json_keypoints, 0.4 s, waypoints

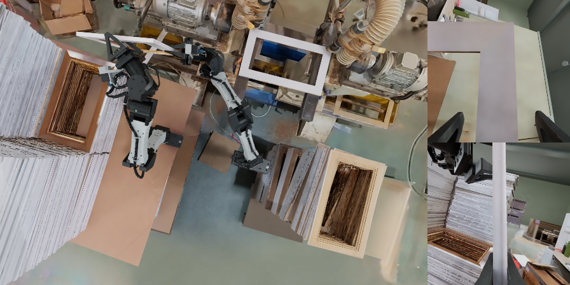R 329 258 421, -28 87 40, 94 18 28, 12. L 253 375 592, 64 75 16, -31 6 95, 81. Camera 5 10 1349, 3 -2 -100, 28 -96 3
{"right": {"points": [363.0, 152.9, 373.4, 314.0, 254.8, 416.6, 343.9, 260.5, 425.5]}, "left": {"points": [176.3, 284.8, 572.2, 237.4, 378.1, 639.4, 268.9, 371.8, 543.7]}}

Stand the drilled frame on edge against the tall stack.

{"right": {"points": [363.8, 154.0, 370.0, 320.8, 257.5, 414.0, 339.8, 261.2, 419.3]}, "left": {"points": [177.3, 282.9, 569.7, 241.3, 373.5, 637.5, 270.6, 369.1, 541.7]}}
